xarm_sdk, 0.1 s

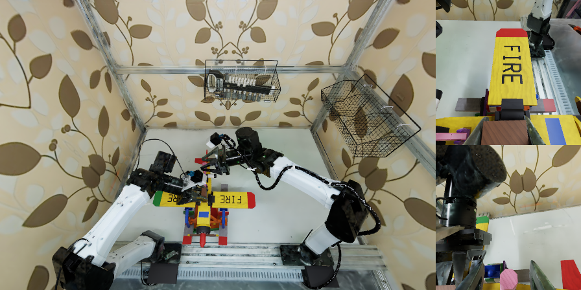R 249 100 314, -5 96 -26, 98 -1 -21, 44. L 155 99 251, -4 -86 -51, -100 2 5, 32. Camera -124 31 871, 64 3 -77, 2 -100 -2
right.set_servo_cartesian([249.0, 100.0, 314.0, -140.6, -70.3, 51.9])
right.set_gripper_position(391)
left.set_servo_cartesian([155.1, 99.5, 251.1, 174.9, -59.2, -86.7])
left.set_gripper_position(289)

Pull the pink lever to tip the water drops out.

right.set_servo_cartesian([249.3, 99.8, 314.0, -140.5, -70.3, 51.8])
right.set_gripper_position(392)
left.set_servo_cartesian([155.7, 100.3, 258.7, 175.8, -59.1, -87.2])
left.set_gripper_position(0)
